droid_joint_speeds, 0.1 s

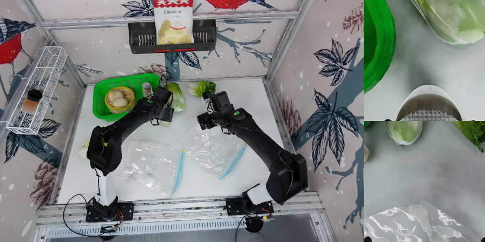R joints 24 84 71 -39 1 0, 359 -148 185, 56 24 -79, 40 -92 0, 90. L joints -32 116 96 -43 -7 -14, 436 62 105, 45 -13 -88, -27 -96 0, 62. Camera -141 -18 969, 53 -1 -85, -4 -100 -2

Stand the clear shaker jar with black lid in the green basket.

[0.00, 0.00, 0.00, 0.00, 0.00, 0.00, 0.01, 0.00, 0.00, 0.19, -0.20, -0.07, -0.13, 0.77]
